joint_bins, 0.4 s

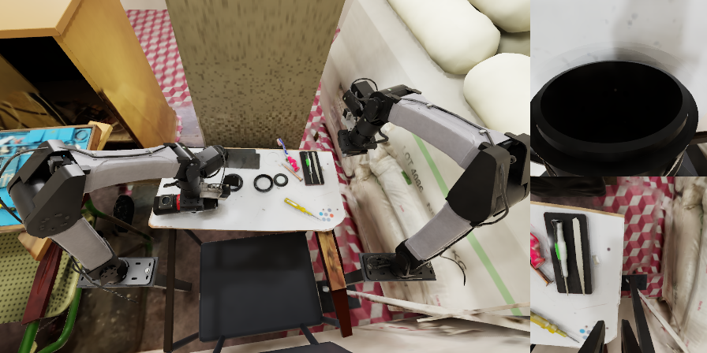R joints 22 101 85 -67 3 18, 329 -283 135, 13 2 -99, 6 -100 -1, 16. L joints -47 104 65 -56 -4 37, 209 214 29, -2 13 -99, -100 -10 1, 64. Camera -88 -1 727, 49 -2 -87, -2 -100 2

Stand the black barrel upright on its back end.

128 128 128 128 128 128 45 135 105 135 116 145 135 124
